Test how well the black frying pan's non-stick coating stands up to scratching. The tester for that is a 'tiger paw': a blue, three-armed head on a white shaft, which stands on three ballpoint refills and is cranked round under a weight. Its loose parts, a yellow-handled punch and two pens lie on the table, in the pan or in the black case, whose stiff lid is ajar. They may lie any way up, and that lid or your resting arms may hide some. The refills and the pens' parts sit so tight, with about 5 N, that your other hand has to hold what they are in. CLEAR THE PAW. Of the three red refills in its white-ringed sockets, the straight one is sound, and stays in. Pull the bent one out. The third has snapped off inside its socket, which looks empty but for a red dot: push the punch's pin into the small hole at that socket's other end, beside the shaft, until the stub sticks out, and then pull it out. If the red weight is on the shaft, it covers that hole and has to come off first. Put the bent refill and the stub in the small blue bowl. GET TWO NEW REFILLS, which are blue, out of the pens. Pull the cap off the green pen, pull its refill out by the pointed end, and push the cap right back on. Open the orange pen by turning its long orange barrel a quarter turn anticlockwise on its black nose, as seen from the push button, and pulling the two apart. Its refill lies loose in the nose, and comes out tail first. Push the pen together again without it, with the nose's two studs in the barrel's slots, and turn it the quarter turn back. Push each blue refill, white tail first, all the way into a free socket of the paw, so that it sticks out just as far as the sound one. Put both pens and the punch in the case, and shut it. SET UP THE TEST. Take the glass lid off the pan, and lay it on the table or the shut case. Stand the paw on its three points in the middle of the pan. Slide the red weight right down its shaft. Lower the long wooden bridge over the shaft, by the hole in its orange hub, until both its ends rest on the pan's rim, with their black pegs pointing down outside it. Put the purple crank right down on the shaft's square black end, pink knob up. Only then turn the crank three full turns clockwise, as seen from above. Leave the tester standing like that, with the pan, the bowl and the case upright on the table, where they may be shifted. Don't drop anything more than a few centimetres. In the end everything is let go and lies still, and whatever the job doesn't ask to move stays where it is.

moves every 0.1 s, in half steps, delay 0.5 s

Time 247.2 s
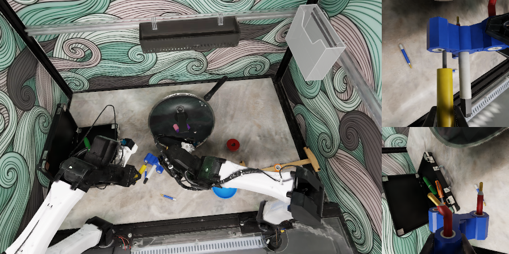C559 R468693330436562545549578461024 L449693314545587523587463469016

R504502498 L493514487494498501490
R504502498 L493514487494498501490
R504502500 L493512487494498501490
R504502500 L495510490494498501490
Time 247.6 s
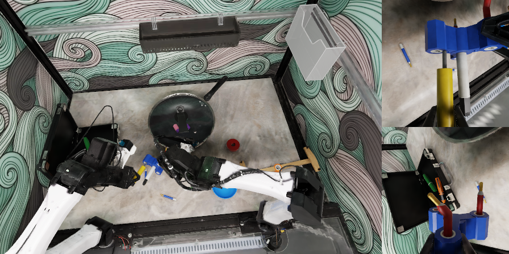C559 R467693330435562544549578462024 L449692313545586523587463468016

R506502503 L497506492
R506504503 L499504494
R504506502 L499502494
R504506504 L498502496
R504506504 L500502496
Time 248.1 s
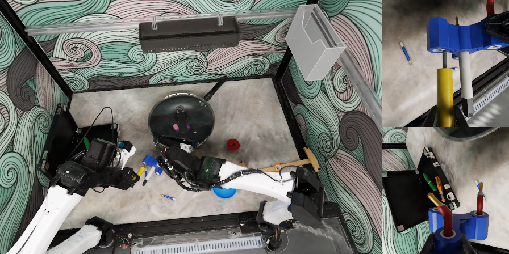C559 R467693329434562543549579462024 L448693313544587523588463469016

R504506504
R504506504
R502504504
R502502504
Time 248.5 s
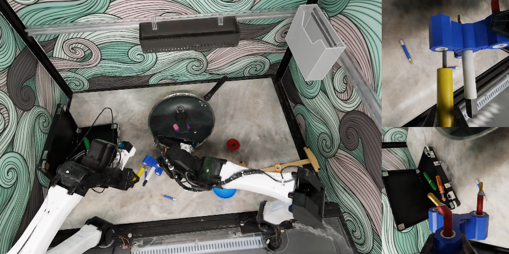C559 R467693329434562543549579462024 L448694312544587522588463470016

R502500504
R502500504
R502500504
R502500504
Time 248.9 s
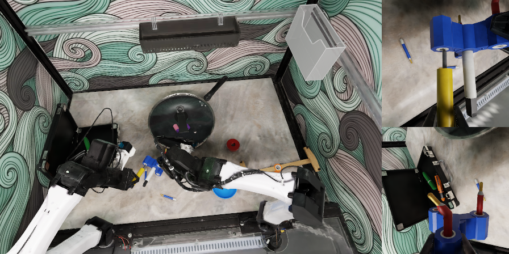C559 R468693329434562543549578462024 L448694312544587522588463471016

R502500504
R502500504
R502500504
R502500504
hold
L500500502
L500502504
L500502504
L502502504
L502500504
L503500506
L503500508
L503500508
L505498510
L505498510
L503496510
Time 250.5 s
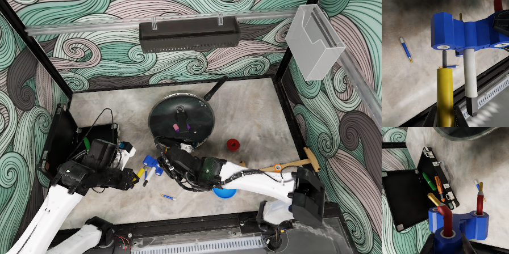C559 R468693329435562543549578462024 L448694312544588521588463471016

L503496508
L503494508
L503494508
L503494508
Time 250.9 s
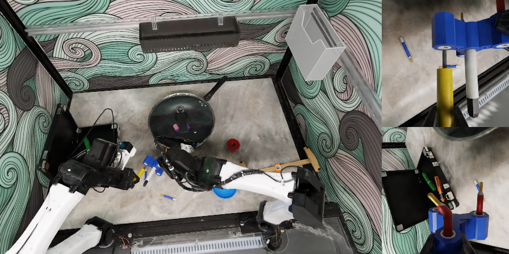C559 R468693329435562543549578462024 L448695312543588520588463471016

L503496508
L503496506
L503496506
L501496506
L502496504
L502496504
R496500498 L502496504
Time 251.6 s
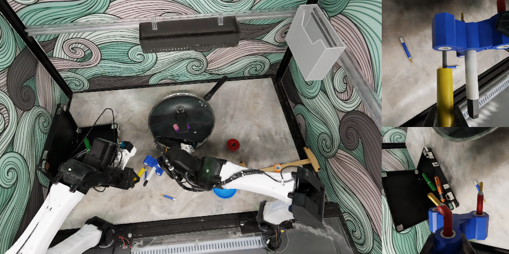C559 R468693329435562544549578462024 L448695313544588520588463471016

R496500498 L502496504
L502496504
L502496504
L502496502
L502496502
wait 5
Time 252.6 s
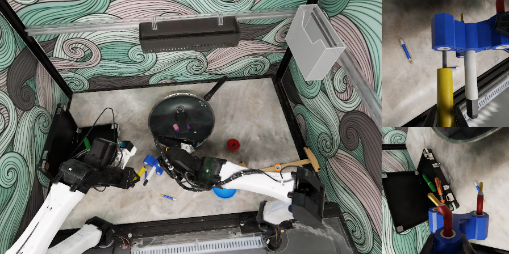C559 R468693329435562544549578462024 L448694313544587521588463470016

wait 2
L498496500
L498496500
L496494500
L496496500
hold
L498502498
hold
L500502500
L502504502
hold
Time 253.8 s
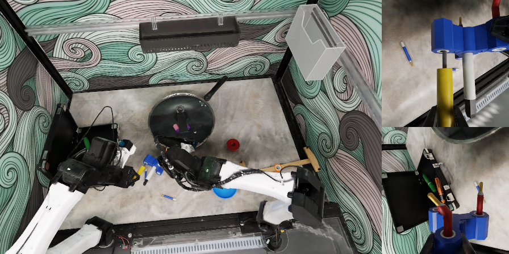C559 R468693329435562544549578462024 L448693314544587522588463470016

L502502502
hold
hold
hold
hold
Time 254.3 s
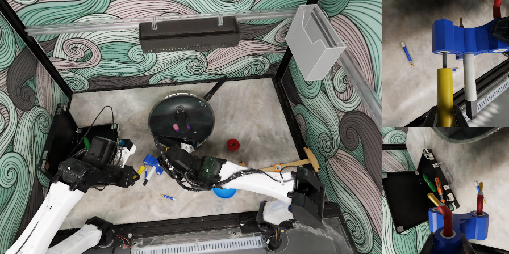C559 R468693329435562544549578462024 L448694314544587522588463470016

L500502496
L499502494
L499504492
L499504490500502500490
L499504492
L499504492
L501504494
L500506496
L500506498
L502506500
L502506498
L502506498
L502506498
L502506498
L502506500
L500506500
L500506500
L500504498
L500504498
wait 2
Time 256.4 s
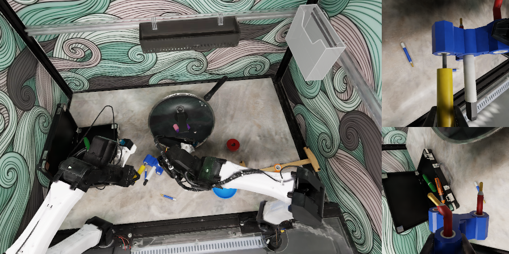C559 R468693330435562544549578462024 L448694315544587522588463470016

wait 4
L500502500
L502502504
L503504506
R491494489498496504490 L507502517502498498490
R484490479497490506490 L510500529506498499490
R478486470495486508490 L511498539508498497490
R473482462495484510490 L514494545512498497490
R468480457495482510490 L514490547514498495490
R468478457495480512490 L514486543514498495490
R467476459495480512490 L512484543516498495490
